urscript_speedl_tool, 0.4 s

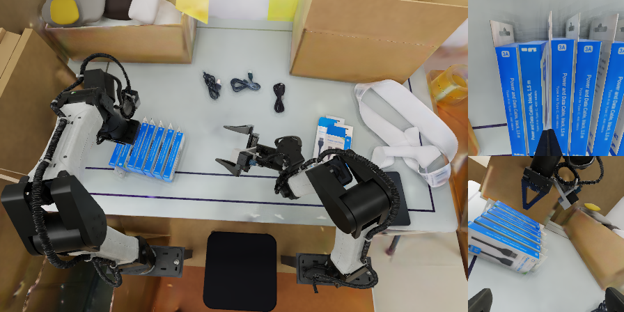R -27 687 273, -96 0 30, 25 -54 80, 93. L -304 706 301, -4 99 12, 97 7 -23, 0. Camera 817, 0 94 33, 100 0 0

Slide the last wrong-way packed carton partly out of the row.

speedl(in_tool([0.003, -0.004, 0.019, 0.03, 0.01, 1.47]), a=5) # right
rq_move(0) # right
speedl(in_tool([0.212, -0.038, 0.034, -0.04, -0.02, -0.07]), a=5) # left
rq_move(255) # left
